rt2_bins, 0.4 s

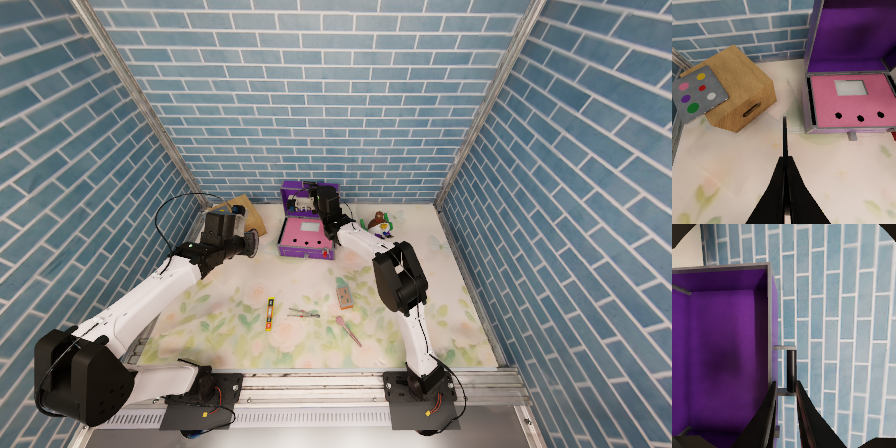R 582 15 244, 93 35 -13, 14 0 99, 20. L 390 222 191, 72 -6 -69, -8 -100 0, 4. Camera -54 -58 801, 64 -1 -77, -1 -100 1

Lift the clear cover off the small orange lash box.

0 70 106 101 114 192 154 85 128 128 128 128 128 128 254
